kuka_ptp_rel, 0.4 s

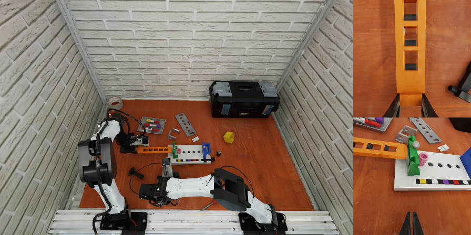R joints 81 132 99 -58 57 77, 208 97 59, 81 -16 -56, -3 -97 22, 3. L joints 9 104 72 -59 20 97, 322 296 63, 2 -33 -94, -100 -3 -1, 26. Camera -118 80 895, 62 0 -78, 0 -100 1

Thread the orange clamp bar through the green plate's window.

R: GRIP(2.4)
L: PTP_REL {A1 -0.73, A2 -0.03, A3 -0.14, A4 0.36, A5 0.00, A6 -0.78}
L: GRIP(0.0)
